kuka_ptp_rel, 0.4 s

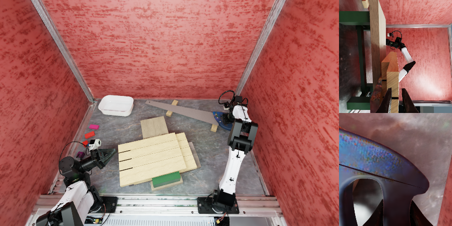R joints -18 137 113 -47 0 -25, 511 -476 31, 31 -12 -94, 10 -98 16, 28. L joints 27 49 1 54 85 -98, 202 217 189, 52 -85 0, 1 1 100, 12. Camera -124 -61 885, 64 0 -77, 1 -100 0

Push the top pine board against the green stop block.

R: GRIP(0.4)
L: PTP_REL {A1 -10.20, A2 2.47, A3 0.66, A4 -0.08, A5 -5.88, A6 1.74}
